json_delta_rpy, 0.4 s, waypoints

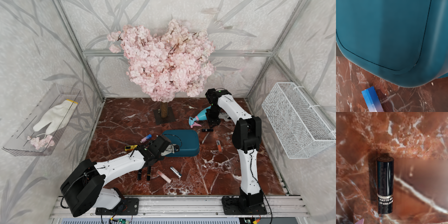R 435 -204 92, -2 0 -100, -100 -5 2, 42. L 279 113 100, 65 -8 -76, -76 -10 -64, 56. Camera -117 60 889, 63 0 -77, 0 -100 0

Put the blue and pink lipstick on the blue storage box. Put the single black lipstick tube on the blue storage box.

{"right": {"rotation": {"roll": -0.1, "pitch": 0.0, "yaw": 0.0}}, "left": {"position": {"x": 43.3, "y": 73.4, "z": -9.5}, "rotation": {"roll": -16.5, "pitch": 23.6, "yaw": 12.9}, "grip": 0.42}}
